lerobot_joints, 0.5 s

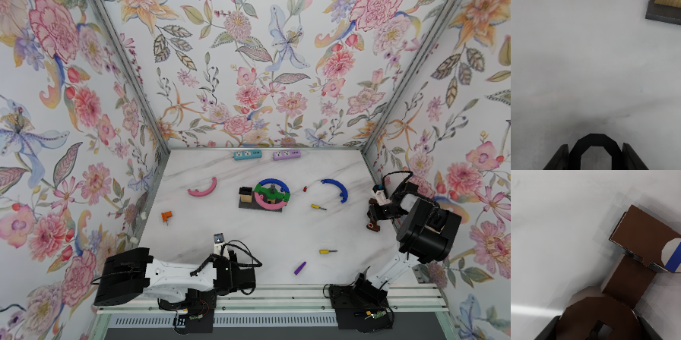R joints -34 104 61 -31 -13 -39, 325 -483 18, 34 3 -94, 11 -99 1, 54. L joints -82 68 26 -51 -49 -93, 146 189 59, 76 14 -64, 18 -98 -1, 39. Camera -128 70 892, 63 -1 -77, -1 -100 0
{"right_j1.pos": -34.5, "right_j2.pos": 104.2, "right_j3.pos": 60.9, "right_j4.pos": -31.0, "right_j5.pos": -12.8, "right_j6.pos": -38.9, "right_grip.pos": 57, "left_j1.pos": -81.9, "left_j2.pos": 68.3, "left_j3.pos": 26.3, "left_j4.pos": -51.0, "left_j5.pos": -49.5, "left_j6.pos": -93.2, "left_grip.pos": 41}

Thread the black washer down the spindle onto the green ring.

{"right_j1.pos": -34.5, "right_j2.pos": 104.2, "right_j3.pos": 60.9, "right_j4.pos": -31.0, "right_j5.pos": -12.8, "right_j6.pos": -38.9, "right_grip.pos": 14, "left_j1.pos": -81.5, "left_j2.pos": 67.3, "left_j3.pos": 27.4, "left_j4.pos": -52.0, "left_j5.pos": -49.3, "left_j6.pos": -92.3, "left_grip.pos": 0}
